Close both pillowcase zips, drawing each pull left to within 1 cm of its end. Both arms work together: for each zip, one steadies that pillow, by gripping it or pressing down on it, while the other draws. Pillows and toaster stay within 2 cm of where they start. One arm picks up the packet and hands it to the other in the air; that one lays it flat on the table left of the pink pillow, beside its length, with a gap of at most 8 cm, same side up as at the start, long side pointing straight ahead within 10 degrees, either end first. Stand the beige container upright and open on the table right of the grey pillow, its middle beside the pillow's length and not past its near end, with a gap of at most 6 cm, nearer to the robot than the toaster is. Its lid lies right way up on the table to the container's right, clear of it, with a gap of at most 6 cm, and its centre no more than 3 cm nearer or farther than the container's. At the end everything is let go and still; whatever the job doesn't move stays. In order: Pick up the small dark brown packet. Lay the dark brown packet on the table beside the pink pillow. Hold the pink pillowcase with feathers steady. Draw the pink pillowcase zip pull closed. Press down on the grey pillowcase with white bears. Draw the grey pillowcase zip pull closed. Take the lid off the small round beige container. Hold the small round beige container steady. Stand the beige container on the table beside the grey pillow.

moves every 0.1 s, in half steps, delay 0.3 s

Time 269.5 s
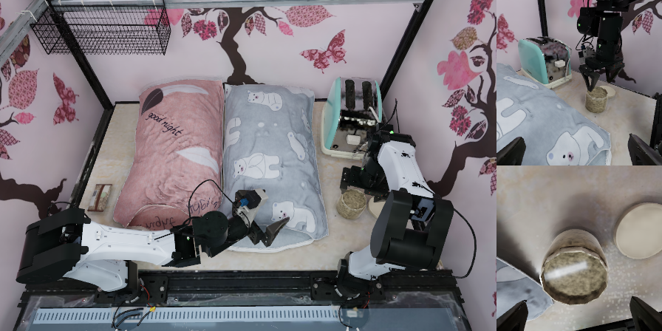C556 R580691351500600503595500469092 L514663330582511557557497418093

R511452481504496498500 L502524501497500508500
R511462488503498499500 L500524500497500508500
R506476492 L502524501499500509500
R503484495 L502524501499500509500
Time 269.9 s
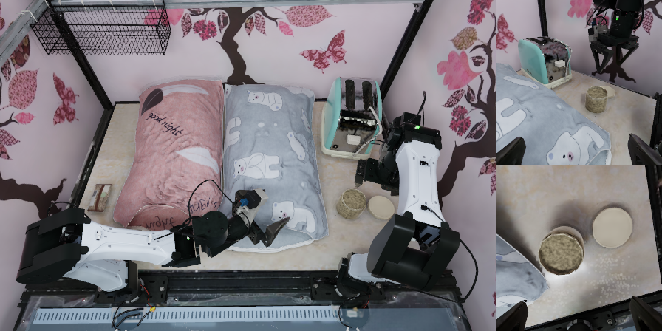C556 R585676348503599511595500469092 L514663330582511557557497418093

R498492496 L500524500499500509500
R499492497 L502524501497500508500
R498492499 L502524501497500508500
R500492500 L500524500497500508500
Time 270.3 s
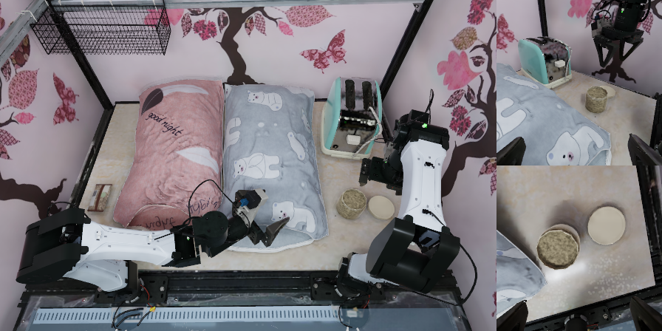C556 R586673347504599511595500469092 L514663330582511557557497418093

R500492500 L500524500499500509500
R500492500 L500524500499500509500
R500492500 L502524501499500509500
R500492500 L502524501497500508500
R500492500 L500524500497500508500
R499494502 L500522500497500508500
R499496502 L502524501499500509500
L500524500499500509500
L502524501499500509500
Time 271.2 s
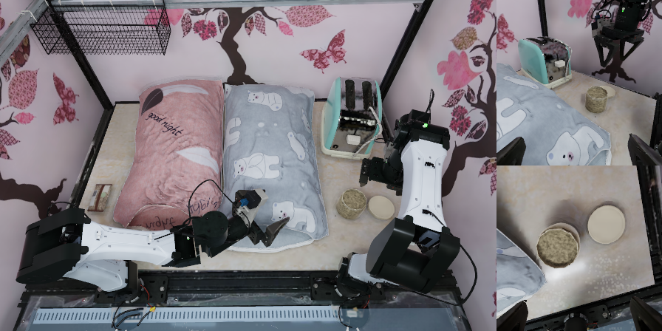C556 R586673346504599511595500469092 L514663330582511557557497418093

L502524501497500508500
L502524501497500508500
L500524500497500508500
L502524501499500509500
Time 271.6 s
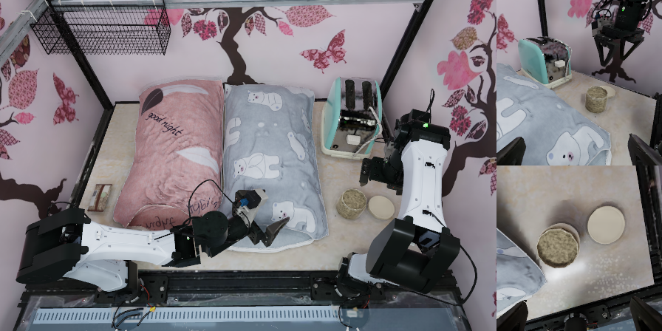C556 R586672346504599511595500469092 L514663330582511557557497418093

L502524501499500509500
L502524501499500509500
L500524500497500508500
L500524500497500508500
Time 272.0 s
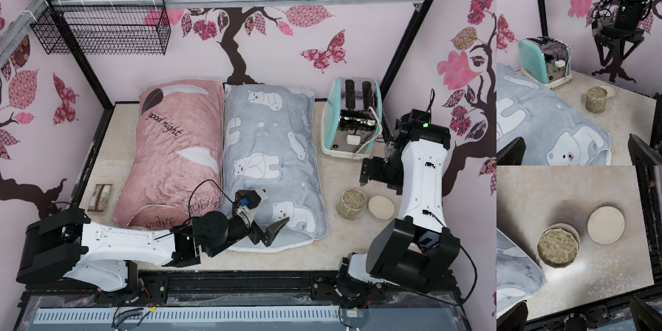C556 R586672347504599512595500469092 L514663330582511557557497418093

L500522500497500508500
L502522501497500508500
L500524500499500509500
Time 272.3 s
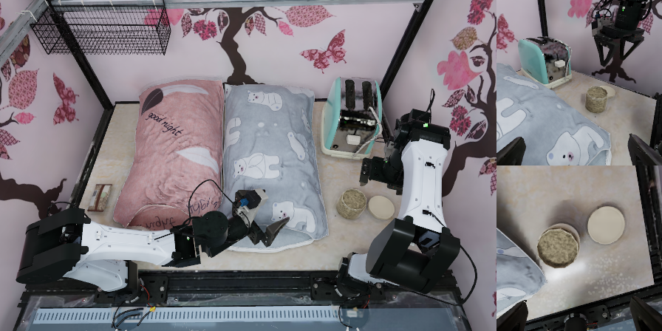C556 R586672347504599512595500469092 L514663330582511557557497418093

done
